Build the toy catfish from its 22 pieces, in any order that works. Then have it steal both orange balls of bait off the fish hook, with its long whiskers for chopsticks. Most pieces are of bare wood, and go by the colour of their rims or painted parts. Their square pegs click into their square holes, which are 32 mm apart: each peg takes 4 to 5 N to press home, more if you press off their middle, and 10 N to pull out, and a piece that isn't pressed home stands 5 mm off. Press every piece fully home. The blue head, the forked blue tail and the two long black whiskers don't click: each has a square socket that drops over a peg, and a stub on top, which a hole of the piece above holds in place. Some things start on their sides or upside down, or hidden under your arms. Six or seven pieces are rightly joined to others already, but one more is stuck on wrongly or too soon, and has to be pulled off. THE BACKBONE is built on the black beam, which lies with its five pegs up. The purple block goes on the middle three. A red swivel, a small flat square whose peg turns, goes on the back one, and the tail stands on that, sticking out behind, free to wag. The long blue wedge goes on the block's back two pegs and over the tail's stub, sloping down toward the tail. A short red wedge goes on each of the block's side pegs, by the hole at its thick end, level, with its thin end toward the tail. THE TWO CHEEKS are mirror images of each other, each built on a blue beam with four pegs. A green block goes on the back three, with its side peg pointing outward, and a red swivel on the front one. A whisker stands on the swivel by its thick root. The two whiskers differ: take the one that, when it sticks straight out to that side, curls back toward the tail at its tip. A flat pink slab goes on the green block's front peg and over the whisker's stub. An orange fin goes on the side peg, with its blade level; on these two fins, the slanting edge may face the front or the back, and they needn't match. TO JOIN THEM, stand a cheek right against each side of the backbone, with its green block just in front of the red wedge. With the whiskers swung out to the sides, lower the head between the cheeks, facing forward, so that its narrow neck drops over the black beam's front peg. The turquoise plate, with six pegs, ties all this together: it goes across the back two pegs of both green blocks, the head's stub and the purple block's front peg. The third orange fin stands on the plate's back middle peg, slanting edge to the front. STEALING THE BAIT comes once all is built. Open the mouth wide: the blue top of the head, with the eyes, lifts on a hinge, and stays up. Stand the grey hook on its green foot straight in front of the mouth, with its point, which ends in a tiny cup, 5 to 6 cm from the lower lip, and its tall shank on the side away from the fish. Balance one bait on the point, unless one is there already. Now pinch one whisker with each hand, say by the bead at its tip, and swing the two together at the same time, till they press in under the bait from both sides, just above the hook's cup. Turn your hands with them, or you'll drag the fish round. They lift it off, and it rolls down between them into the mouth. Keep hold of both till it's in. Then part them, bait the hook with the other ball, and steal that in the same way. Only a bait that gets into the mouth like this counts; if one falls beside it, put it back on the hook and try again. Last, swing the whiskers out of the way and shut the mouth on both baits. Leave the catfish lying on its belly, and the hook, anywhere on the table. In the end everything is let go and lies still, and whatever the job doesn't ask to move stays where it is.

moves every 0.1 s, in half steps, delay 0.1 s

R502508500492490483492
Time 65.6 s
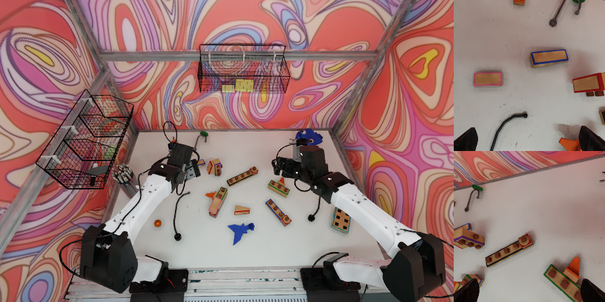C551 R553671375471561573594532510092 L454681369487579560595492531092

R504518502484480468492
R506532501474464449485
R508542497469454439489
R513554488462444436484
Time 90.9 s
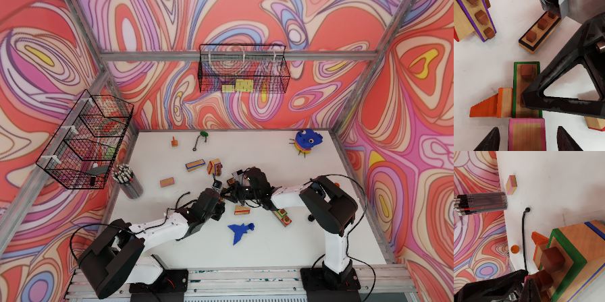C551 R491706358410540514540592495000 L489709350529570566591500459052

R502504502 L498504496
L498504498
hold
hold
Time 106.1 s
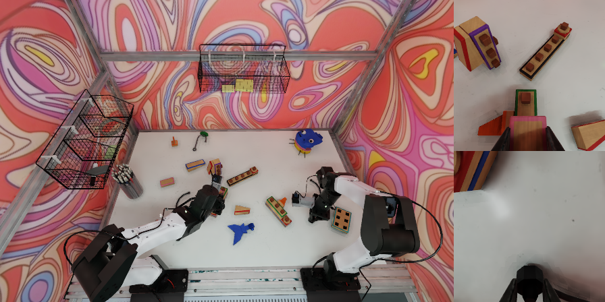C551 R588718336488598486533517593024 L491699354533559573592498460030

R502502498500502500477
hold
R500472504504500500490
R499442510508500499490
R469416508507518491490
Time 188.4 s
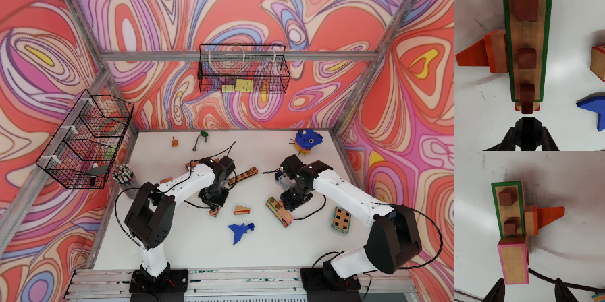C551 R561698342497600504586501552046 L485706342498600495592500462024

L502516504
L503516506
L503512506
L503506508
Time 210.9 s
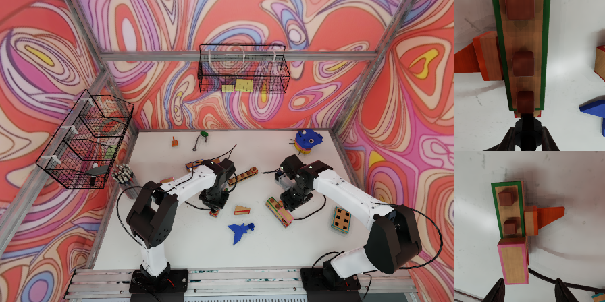C551 R561698342497600504586501552046 L486707342498600496592500460024

L509452507507498495490
L504464504506498497490
L502478500
L500488498502498498490
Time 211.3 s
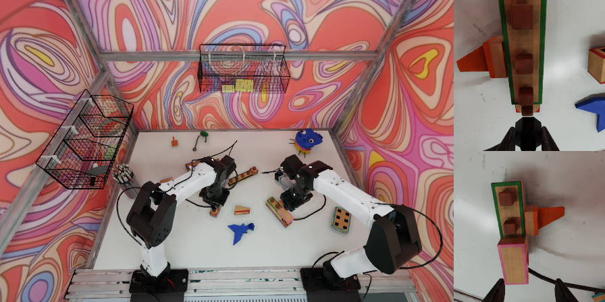C551 R561698342497600504586501552046 L486705343497600496592501460024

L500494498500498498490
L500494498
L502494498
L504494498
L504494498
L504494498
L504494498
L504494498
L502494498
L502494498
L502494500
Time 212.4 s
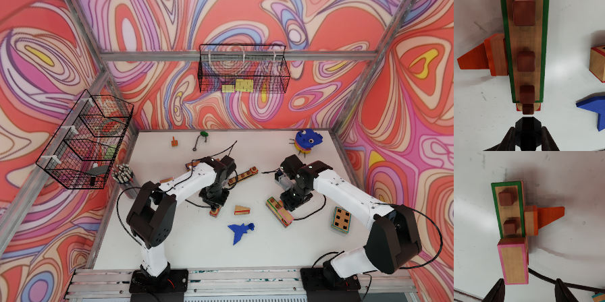C551 R561698342497600504586501552046 L486705342497600495592501461024

L502494500
L502494500
L504494500
L504494500
L502502500
L502508500
L502510498
L504516500
L504518500
L504518502
L504514504
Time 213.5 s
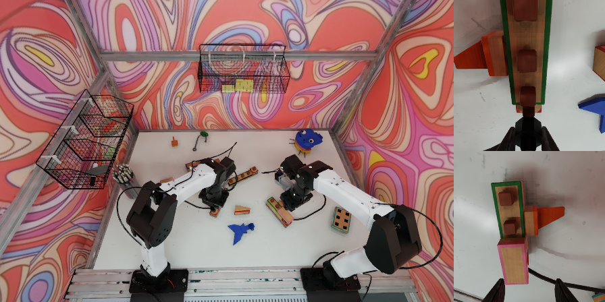C551 R561698342497600504586501552046 L485707342497600495592501461024

L504508504
L504506504
L504506504
L504506502
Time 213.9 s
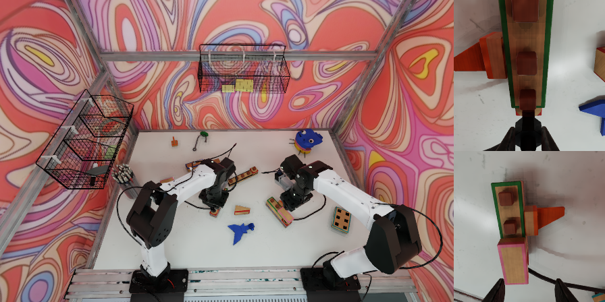C551 R561698342497600504586501552046 L486708342497600496592501461024

L502506502
L502506502
L502506502
L504506502
L504506502
L502506500
L502506500
L502504500
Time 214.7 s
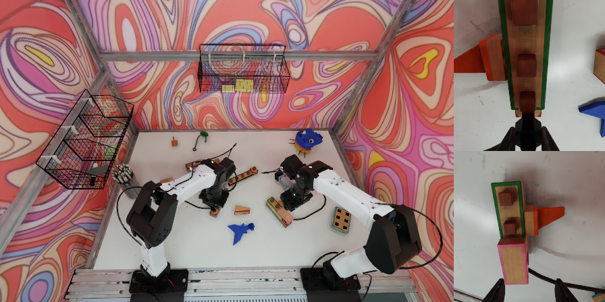C551 R561698342497600504586501552046 L486708342497600496592501461024

L502504502
L502504502
hold
hold
L502504502
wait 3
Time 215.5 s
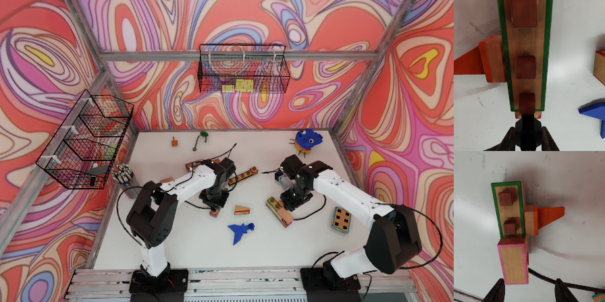C551 R561698342497600504586501552046 L486708342498600496592501461024

hold
L498506496498500502490
L497512494495502505490
L497512494495500505490
L497514494495500505490
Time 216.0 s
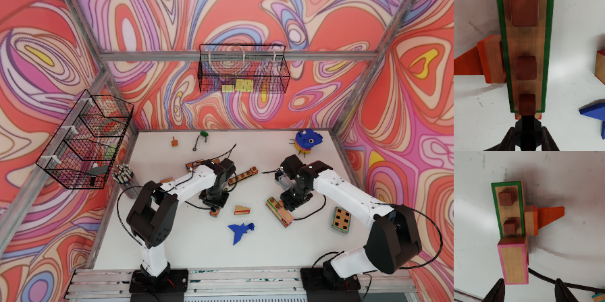C551 R561698342497600504586501552046 L486709342497600495592501461024

L497514494495500505490
L497516494495500505490
L497518494493500505490
L497518494493502505490
L497516494493502505490
L497516494495500505490
L497518494495500505490
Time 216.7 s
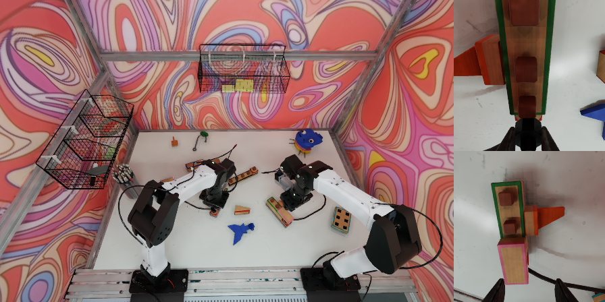C551 R561698342497600504586501552046 L486709342497600495592501461024

L497518494495500505490
L497516494495500505490
L497518494495500505490
L497518494495502505490
L497518494495502505490
L497518494495502505490
L497518494495500505490
L497518494495500505490
L497516494495500505490
L500496498498502502490
L504476504502502498490
L506466503504502496490
L507458505505502495490
L509450507507502493490
L509444507509502493490
L506454503507502493490
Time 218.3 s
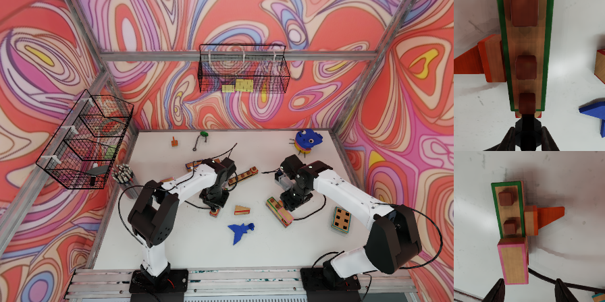C551 R561698342497600504586501552046 L486707343497600495592501461024

L504466502505502495490
L502476500
L502484498502502498490
L502484498
L502484498
L502484498
L502484498
L502484498
L500484500
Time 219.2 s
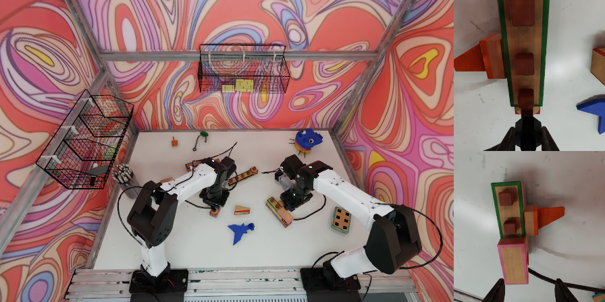C551 R561698342497600504586501552046 L486706342497600495592501461024

L500486502
L502488504
L502490504
L502492504
